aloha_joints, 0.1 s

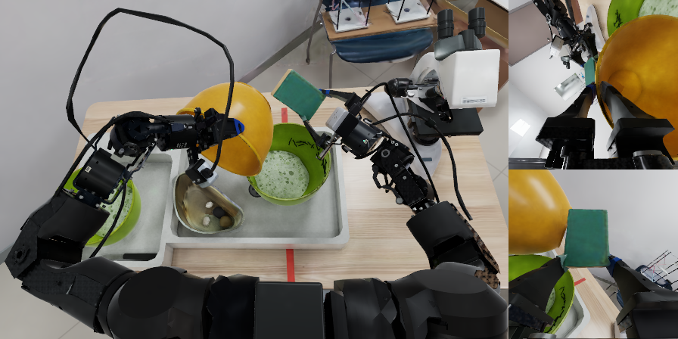R joints 30 32 -35 72 6 20 29, 428 -47 275, 67 74 1, 65 -60 47, 55. L joints -60 -66 52 102 53 -12 -51, 333 94 339, 37 -77 -52, 20 62 -76, 5. Camera -4 10 864, 43 9 -90, 2 -100 -9
[-1.052, -1.145, 0.899, 1.777, 0.933, -0.202, -0.885, 0.05, 0.527, 0.552, -0.603, 1.249, 0.109, 0.344, 0.511, 0.54]

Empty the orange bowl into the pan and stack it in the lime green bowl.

[-1.056, -1.141, 0.899, 1.780, 0.933, -0.209, -0.876, 0.00, 0.528, 0.545, -0.606, 1.245, 0.104, 0.340, 0.513, 0.13]
